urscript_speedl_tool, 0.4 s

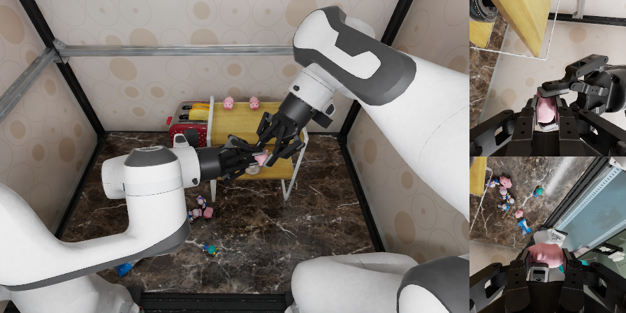R 72 479 407, -53 76 -38, 49 -9 -87, 39. L 51 482 405, 89 24 38, 16 -96 22, 19. Camera 892, 0 77 64, 100 0 0

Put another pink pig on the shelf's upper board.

speedl(in_tool([0.000, -0.001, -0.001, 0.01, 0.01, -0.01]), a=5) # right
rq_move(255) # right
speedl(in_tool([0.000, 0.001, 0.000, 0.00, 0.00, 0.01]), a=5) # left
rq_move(118) # left
